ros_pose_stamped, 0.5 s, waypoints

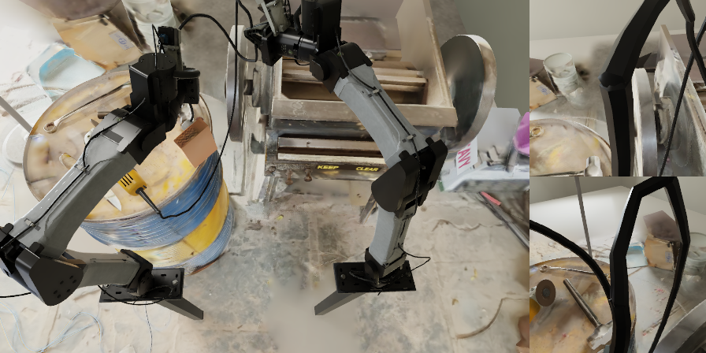R 459 10 418, 58 78 -22, 80 -60 -1, 5. L 384 161 393, 96 -6 -26, -8 -99 -7, 5. Camera -157 6 880, 48 -3 -88, -4 -100 2
right_pose: {position: {x: 0.4594, y: 0.0100, z: 0.4183}, orientation: {x: -0.700, y: -0.346, z: -0.556, w: 0.284}}
right_gripper: {position: 0.0049}
left_pose: {position: {x: 0.3837, y: 0.1609, z: 0.3934}, orientation: {x: -0.791, y: 0.051, z: -0.610, w: 0.003}}
left_gripper: {position: 0.0045}

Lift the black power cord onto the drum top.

right_pose: {position: {x: 0.4671, y: 0.0322, z: 0.3939}, orientation: {x: -0.711, y: -0.346, z: -0.548, w: 0.274}}
right_gripper: {position: 0.0000}
left_pose: {position: {x: 0.3965, y: 0.2321, z: 0.4340}, orientation: {x: -0.754, y: 0.017, z: -0.657, w: -0.003}}
left_gripper: {position: 0.0000}
